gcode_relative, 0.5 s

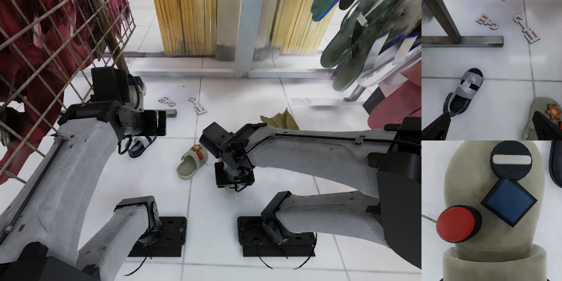R 140 -63 27, 18 -2 -98, 7 -100 3, 51. L 260 189 158, 66 0 -75, 0 -100 0, 95. Camera -113 -1 561, 61 1 -79, 0 -100 -1

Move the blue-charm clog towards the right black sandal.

T1 G91 G1 X-1.0 Y-0.7 Z-0.2 A0.0 B0.0 C0.0 S30.2
T2 G91 G1 X0.0 Y0.0 Z0.0 A0.0 B0.0 C0.0 S94.6
